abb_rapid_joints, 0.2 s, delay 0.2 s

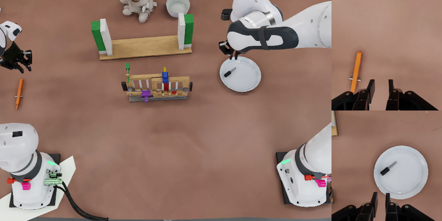R joints 37 -2 -7 -135 -2 132 32, 416 -271 182, 1 -4 -100, 2 -100 4, 17. L joints 4 -9 6 -153 -4 142 -1, 399 594 132, -1 -7 -100, 28 -96 6, 27. Camera -298 -1 1232, 41 1 -91, -1 -100 -1
T_ROB_R: MoveAbsJ [37.3,-1.7,-6.6,-135.2,-1.6,131.9,31.7], vmax, fine, tool0;
T_ROB_R: g_MoveTo 17.1;
T_ROB_L: MoveAbsJ [4.5,-9.2,5.6,-153.3,-4.4,142.4,-1.3], vmax, fine, tool0;
T_ROB_L: g_MoveTo 27.4;

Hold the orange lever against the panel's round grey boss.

T_ROB_R: MoveAbsJ [36.6,-0.3,-7.5,-134.2,1.3,133.4,32.6], vmax, fine, tool0;
T_ROB_R: g_MoveTo 17.3;
T_ROB_L: MoveAbsJ [6.5,-6.7,8.8,-157.3,-1.6,149.4,8.2], vmax, fine, tool0;
T_ROB_L: g_MoveTo 28.1;
